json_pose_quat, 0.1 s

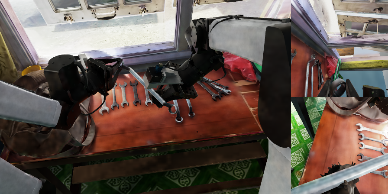R 318 -4 125, -13 65 -75, 87 44 23, 24. L 396 132 167, 88 -45 -12, 7 -14 99, 24. Camera -63 -49 558, 65 15 -75, 16 -99 -6
{"right": {"position": [0.318, -0.004, 0.125], "rotation": [0.231, -0.456, -0.816, -0.268], "gripper": 0.024}, "left": {"position": [0.396, 0.132, 0.167], "rotation": [0.548, 0.656, 0.362, 0.371], "gripper": 0.024}}

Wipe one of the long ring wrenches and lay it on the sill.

{"right": {"position": [0.350, 0.032, 0.137], "rotation": [0.222, -0.455, -0.816, -0.280], "gripper": 0.000}, "left": {"position": [0.396, 0.132, 0.165], "rotation": [0.544, 0.660, 0.361, 0.373], "gripper": 0.000}}
